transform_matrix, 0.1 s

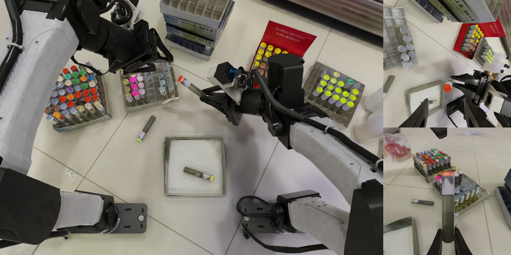R 270 -30 136, 31 87 -38, 94 -34 -1, 13. L 304 69 228, 15 -60 -78, 4 -79 61, 43. Camera 4 1 710, 31 1 -95, 0 -100 -1
right matrix: 0.141 0.940 0.312 0.270 0.355 -0.342 0.870 -0.030 0.924 -0.012 -0.382 0.136; gripper: 0.013
left matrix: 0.988 0.045 0.146 0.304 0.125 -0.788 -0.603 0.069 0.088 0.614 -0.784 0.228; gripper: 0.043

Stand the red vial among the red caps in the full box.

right matrix: 0.117 0.954 0.276 0.266 0.279 -0.298 0.913 -0.029 0.953 -0.030 -0.301 0.152; gripper: 0.007
left matrix: 0.990 0.055 0.133 0.299 0.129 -0.754 -0.645 0.053 0.064 0.655 -0.753 0.232; gripper: 0.044
